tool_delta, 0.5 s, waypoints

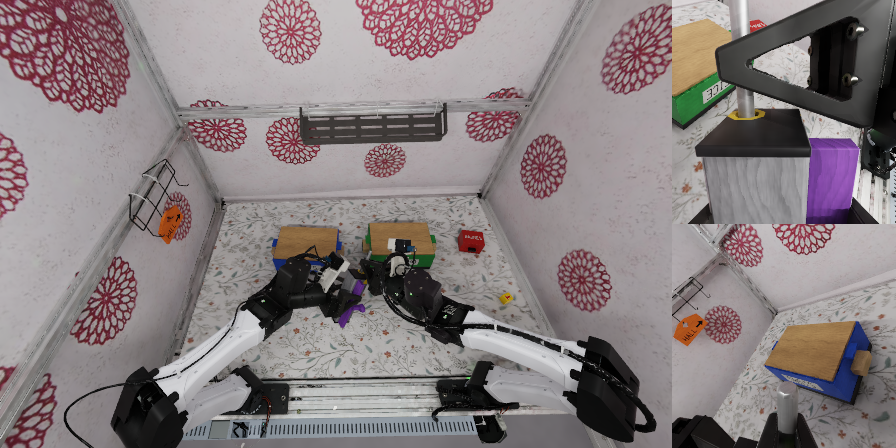R 60 637 388, -64 18 75, 67 60 43, 10. L 19 678 328, 86 43 28, 43 -31 -85, 64. Camera 888, -2 77 64, 100 3 0

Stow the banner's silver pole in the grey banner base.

R509500500500499500507 L500500500500500500459
